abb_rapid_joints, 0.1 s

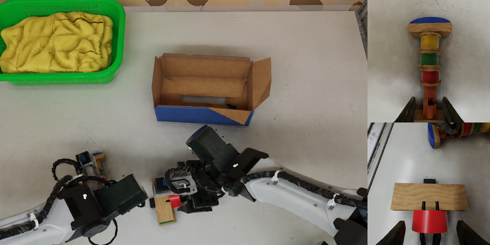R joints 46 91 47 -22 -29 -49, 171 -11 49, -11 60 -79, 98 20 1, 67. L joints -57 77 37 -45 -26 -78, 173 172 36, 40 17 -90, 38 -93 -1, 36. Camera 14 -27 834, 40 1 -92, 0 -100 -1
T_ROB_R: MoveAbsJ [45.8,90.8,46.8,-22.1,-29.4,-49.4], vmax, fine, tool0;
T_ROB_R: g_MoveTo 67.1;
T_ROB_L: MoveAbsJ [-57.2,77.1,36.9,-44.8,-25.8,-78.3], vmax, fine, tool0;
T_ROB_L: g_MoveTo 35.6;

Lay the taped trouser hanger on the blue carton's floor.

T_ROB_R: MoveAbsJ [46.9,92.3,45.1,-18.7,-28.1,-46.8], vmax, fine, tool0;
T_ROB_R: g_MoveTo 67.4;
T_ROB_L: MoveAbsJ [-55.9,78.2,34.6,-39.8,-25.6,-76.7], vmax, fine, tool0;
T_ROB_L: g_MoveTo 36.5;
